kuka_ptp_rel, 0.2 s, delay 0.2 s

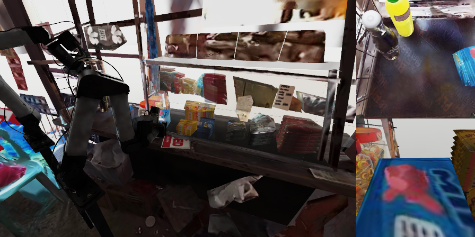R joints -22 117 26 82 -42 -6, 406 -272 80, 93 34 -12, 34 -94 -1, 60. L joints -22 77 88 -72 -19 -32, 299 169 279, 54 14 -83, 25 -97 0, 91. Camera -56 -716 469, 71 50 -50, 58 -82 -1

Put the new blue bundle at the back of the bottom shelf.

R: PTP_REL {A1 2.28, A2 2.71, A3 3.10, A4 -0.19, A5 2.86, A6 0.63}
R: GRIP(19.2)
L: GRIP(91.2)
